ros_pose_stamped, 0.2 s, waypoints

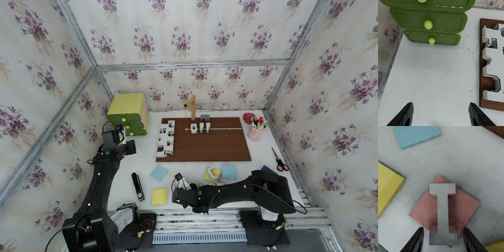R 127 68 37, 47 33 -82, 58 -81 1, 47. L 323 361 186, 70 10 -71, 14 -99 0, 68. Camera -124 35 866, 64 0 -77, -2 -100 -2
right_pose: {position: {x: 0.1270, y: 0.0682, z: 0.0371}, orientation: {x: -0.909, y: -0.291, z: -0.286, w: 0.089}}
right_gripper: {position: 0.0467}
left_pose: {position: {x: 0.3234, y: 0.3606, z: 0.1862}, orientation: {x: -0.922, y: -0.064, z: -0.381, w: 0.028}}
left_gripper: {position: 0.0676}

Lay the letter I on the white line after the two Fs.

right_pose: {position: {x: 0.1271, y: 0.0673, z: 0.0351}, orientation: {x: -0.909, y: -0.291, z: -0.283, w: 0.091}}
right_gripper: {position: 0.0477}
left_pose: {position: {x: 0.3232, y: 0.3606, z: 0.1860}, orientation: {x: -0.922, y: -0.064, z: -0.380, w: 0.028}}
left_gripper: {position: 0.0684}
